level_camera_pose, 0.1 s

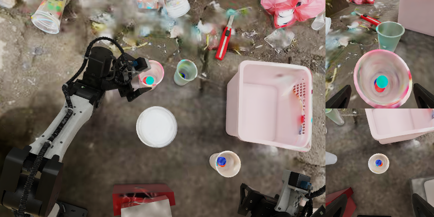R 345 558 -124, 13 88 45, 95 2 -32, 94. L 58 741 221, 82 48 30, 36 -3 -93, 93. Camera 856, 16 98 15, 99 -17 0
R586639219513588545595502468094 L514685305582548530536497407093

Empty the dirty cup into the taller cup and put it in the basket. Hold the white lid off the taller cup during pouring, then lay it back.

L509680301587541526536482408094
